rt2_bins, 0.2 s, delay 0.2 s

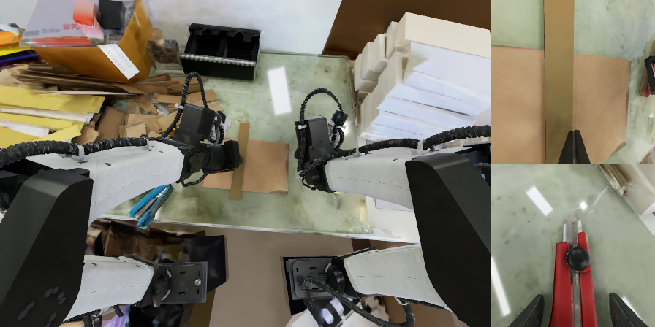R 325 -215 15, 57 -39 -72, -54 -84 3, 62. L 289 16 31, 27 -57 -77, -9 -81 57, 0. Camera 52 8 569, 39 -2 -92, -3 -100 0

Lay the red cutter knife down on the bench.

0 128 128 128 128 128 128 86 128 128 128 128 128 128 255
